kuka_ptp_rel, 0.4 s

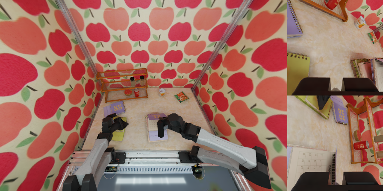R joints 53 60 43 -16 2 -60, 237 -68 172, 54 64 -55, 68 6 73, 1. L joints 3 49 15 -2 34 -24, 231 204 72, 70 -53 -48, -15 -77 63, 0. Camera -58 62 799, 65 0 -76, -1 -100 -1

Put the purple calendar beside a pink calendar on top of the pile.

R: PTP_REL {A1 -0.36, A2 0.58, A3 -4.11, A4 4.79, A5 -0.65, A6 -0.08}
R: GRIP(0.0)
